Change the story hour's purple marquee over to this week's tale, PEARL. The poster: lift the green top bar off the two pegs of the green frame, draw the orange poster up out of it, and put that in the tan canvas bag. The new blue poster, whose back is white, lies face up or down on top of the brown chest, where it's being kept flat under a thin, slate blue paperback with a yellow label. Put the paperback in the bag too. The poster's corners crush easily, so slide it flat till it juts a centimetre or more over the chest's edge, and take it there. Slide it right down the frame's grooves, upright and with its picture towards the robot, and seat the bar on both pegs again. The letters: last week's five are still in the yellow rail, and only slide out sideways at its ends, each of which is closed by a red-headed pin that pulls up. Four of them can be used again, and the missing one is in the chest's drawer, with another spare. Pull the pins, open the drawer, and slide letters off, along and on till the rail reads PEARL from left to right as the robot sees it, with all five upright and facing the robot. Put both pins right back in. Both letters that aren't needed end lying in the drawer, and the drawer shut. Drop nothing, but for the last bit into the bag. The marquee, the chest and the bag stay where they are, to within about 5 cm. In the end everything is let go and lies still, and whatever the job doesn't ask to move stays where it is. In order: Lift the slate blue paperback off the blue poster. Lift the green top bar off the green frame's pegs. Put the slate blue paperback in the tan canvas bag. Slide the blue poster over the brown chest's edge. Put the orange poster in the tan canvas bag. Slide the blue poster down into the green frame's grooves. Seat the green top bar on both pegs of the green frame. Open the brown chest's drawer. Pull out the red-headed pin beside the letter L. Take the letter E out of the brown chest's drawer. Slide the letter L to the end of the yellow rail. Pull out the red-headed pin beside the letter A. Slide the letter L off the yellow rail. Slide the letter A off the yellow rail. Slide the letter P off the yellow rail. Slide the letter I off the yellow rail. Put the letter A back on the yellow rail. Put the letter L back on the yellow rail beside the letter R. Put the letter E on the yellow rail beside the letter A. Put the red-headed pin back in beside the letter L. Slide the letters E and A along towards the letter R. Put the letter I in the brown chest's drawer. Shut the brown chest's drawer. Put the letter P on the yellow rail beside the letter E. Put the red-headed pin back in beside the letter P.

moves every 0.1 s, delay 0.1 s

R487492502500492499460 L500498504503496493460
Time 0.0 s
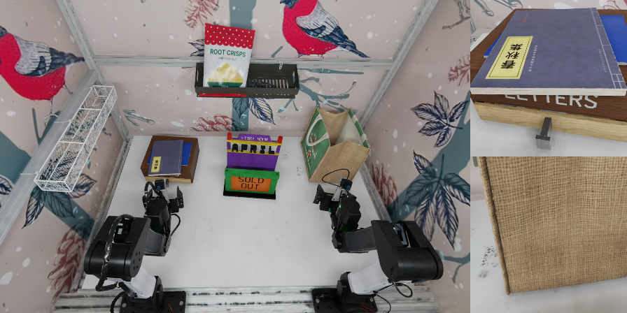C551 R597702381511526596599506487093 L435702375481527594598506518093

R474484504500484498460 L501497507506492486460
R464478505499477497474 L500496510508489480467
R459475506499473497495 L499491512511487477488
R455480505497471496500 L496486513514485475493
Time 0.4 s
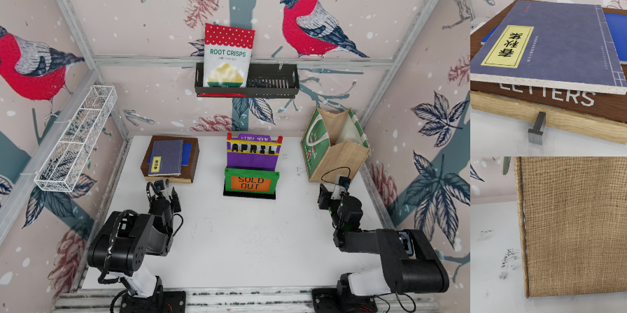C551 R592697382500525597600505499051 L436705376479528594597495523046

R454487502495470496500 L497486512514485474500
R453489500494470495500 L497489511514485474500
R453488499495470496500 L497489510514485474500
R452488499495469496500 L497491509515485474500
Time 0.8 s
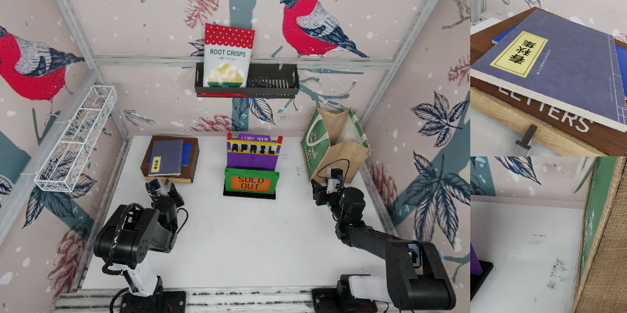C551 R581691383476527593597503525050 L436703378473523593590471533043

R453491499495469496500 L497491508515485474500
R453491498495469496500 L497491507516485474500
R453493497495469496500 L497491507516485474500
R453496496495469496500 L497492506516486474500
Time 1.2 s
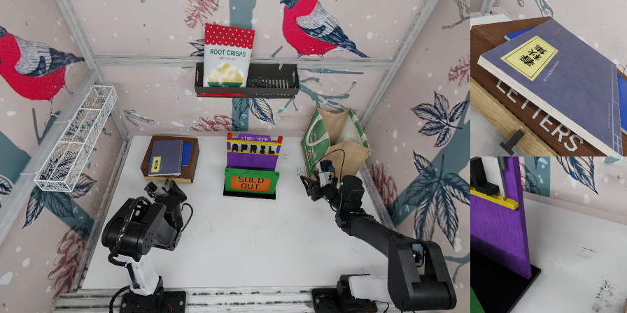C551 R569685385452530582586500550050 L437702380466519592575447539043

R454496495495469496500 L498493506516486474500
R455497495496470497500 L498495504516487474500
R456496494496470497500 L499496504517487474500
R456498493496469497500 L499497503517487475500
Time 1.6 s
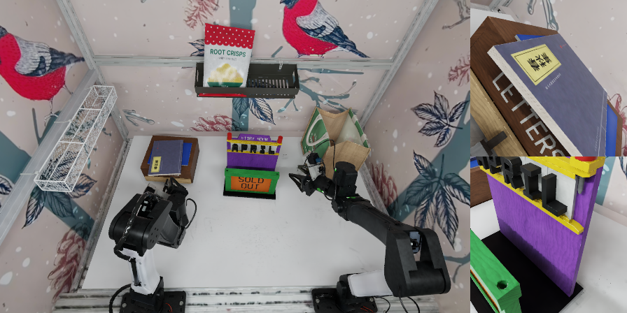C551 R556682386432534566569498572050 L437701382459515590556426538043

R456498492496469497500 L500497503517487475500
R457499491496469497500 L500497502518488475500
R458501490495469497500 L500497501518488475500
R470503489495477498500 L498498500513491482500
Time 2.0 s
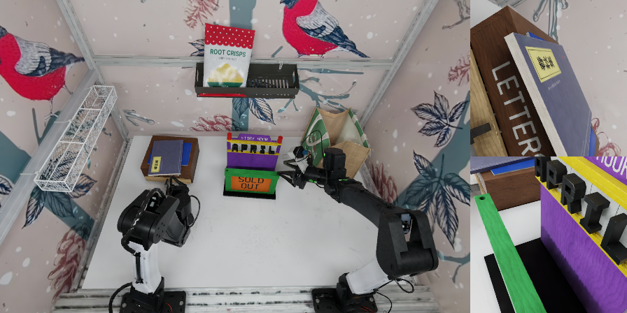C551 R544680387418537545547497588050 L439701383453511588534411529043

R473504488495479498500 L499498500512491483500
R476505486495481498500 L499499500512492485500
R474502490495480499500 L501501500511493485500
R481502490496485500500 L500502499508494489500
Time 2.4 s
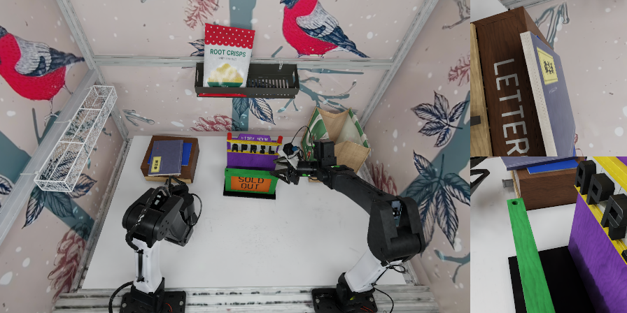C551 R536679387413540528529497596050 L439701383448508585517403520043

R484503489495487500500 L499501499507495490500
R486503488495488500500 L500500500507495491500
R485501491496488500500 L501502501506495492500
R485501491496488500500 L501502501505496493500
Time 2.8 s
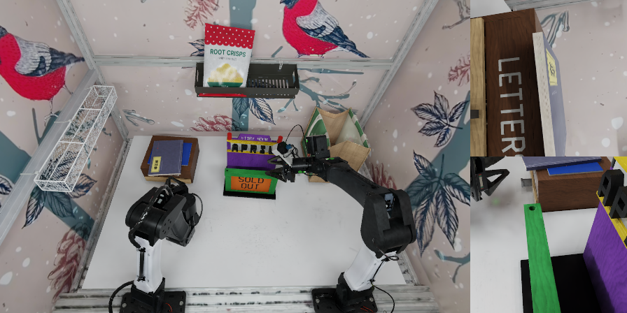C551 R532679387411541519519497598050 L439701383446507584507401513043

R487501490495489500500 L501502501505496493500
R487501490495489500500 L500502500505496493500
R489502490495490501500 L501503500504497494500
R491502490495492501500 L500503500503497496500
